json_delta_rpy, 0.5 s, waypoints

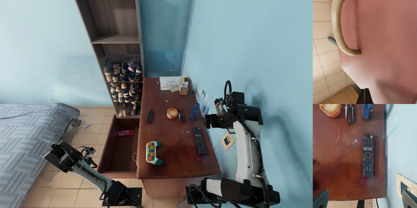R 270 -274 305, 45 1 -89, -3 -100 -2, 94. L 186 476 -82, 0 -65 -76, -2 -76 65, 0. Camera -96 43 839, 70 -1 -72, -2 -100 0

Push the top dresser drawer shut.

{"right": {"position": {"x": -0.1, "y": 0.1, "z": 0.1}}, "left": {"position": {"x": -4.2, "y": -6.7, "z": 8.2}, "rotation": {"roll": -2.3, "pitch": 0.9, "yaw": -0.1}}}
